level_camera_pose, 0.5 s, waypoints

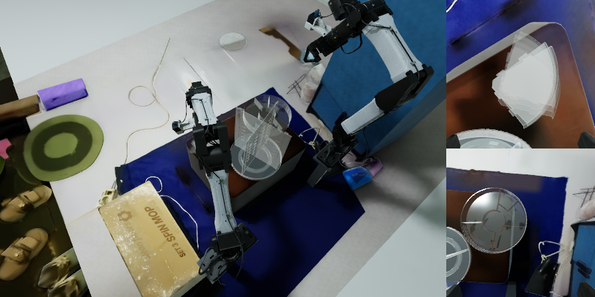R 344 623 791, -29 88 37, 77 -1 64, 95. L -87 880 602, -5 100 3, -15 -4 99, 95. Camera 1023, 0 86 52, 100 0 0
R586656448471588537577499564095 L478720400495600503485496599095

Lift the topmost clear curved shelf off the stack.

L486733407500600499465501594095
